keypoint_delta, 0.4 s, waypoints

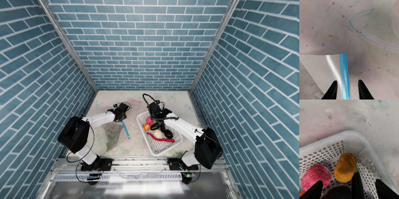R 80 658 386, 12 80 59, 99 -14 -1, 81. L -266 756 417, -24 86 46, 88 -1 48, 35. Camera 801, 0 77 64, 100 -1 0

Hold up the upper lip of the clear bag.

R439511494522523469511512468 L500502494491509483501505484
